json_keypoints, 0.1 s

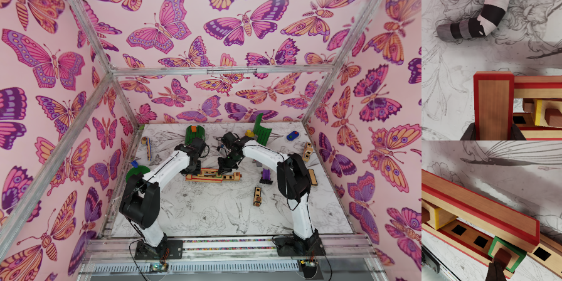R 330 27 71, -15 49 -86, 25 -82 -51, 0. L 327 182 99, 24 14 -96, -1 -99 -15, 31. Camera -105 73 888, 62 0 -78, -2 -100 -1
{"right": {"points": [348.1, -32.0, 174.3, 328.0, 35.1, 76.4, 332.9, 18.6, 66.1]}, "left": {"points": [298.2, 165.4, 214.3, 327.1, 157.1, 95.4, 327.6, 207.3, 102.9]}}

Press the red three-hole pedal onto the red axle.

{"right": {"points": [346.3, -34.3, 150.3, 322.7, 25.2, 48.3, 327.1, 8.0, 39.2]}, "left": {"points": [293.9, 164.0, 204.7, 318.7, 174.0, 87.3, 319.2, 193.7, 90.8]}}
